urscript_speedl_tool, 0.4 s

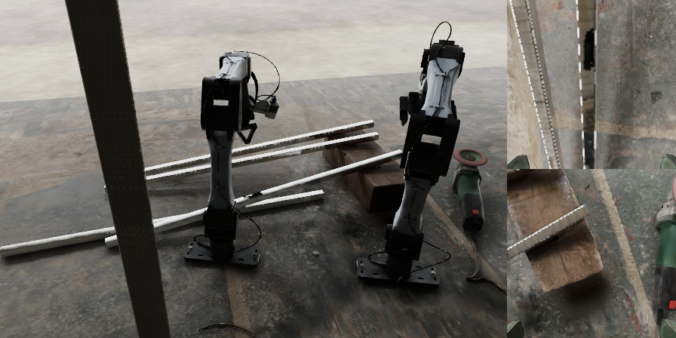R 457 530 1072, 9 88 46, 99 -2 -16, 92. L -28 642 1237, 11 98 15, 18 13 -98, 91. Camera 836, 0 53 85, 100 0 0

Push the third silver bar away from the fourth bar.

speedl(in_tool([0.000, 0.000, 0.000, 0.00, 0.00, 0.00]), a=5) # right
rq_move(0) # right
speedl(in_tool([-0.002, 0.003, 0.001, -0.01, 0.00, 0.00]), a=5) # left
rq_move(1) # left
